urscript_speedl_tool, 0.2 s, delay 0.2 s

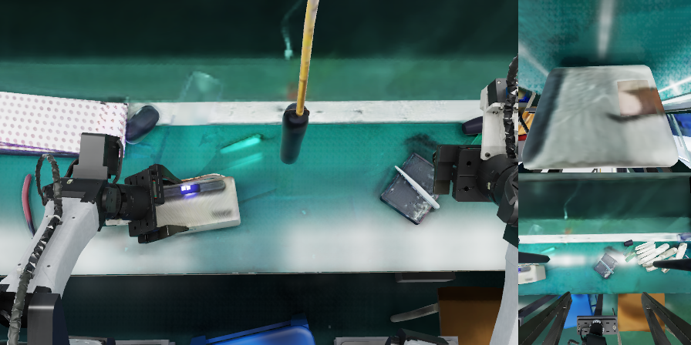R 285 744 217, 0 87 49, 100 0 -1, 93. L -139 994 206, 64 76 11, -14 -2 99, 79. Camera 1054, 0 97 26, 100 0 0

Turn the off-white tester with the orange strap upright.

speedl(in_tool([0.000, 0.000, 0.000, 0.00, 0.00, 0.00]), a=5) # right
rq_move(0) # right
speedl(in_tool([-0.059, 0.001, -0.060, 0.00, -0.05, 0.06]), a=5) # left
rq_move(149) # left
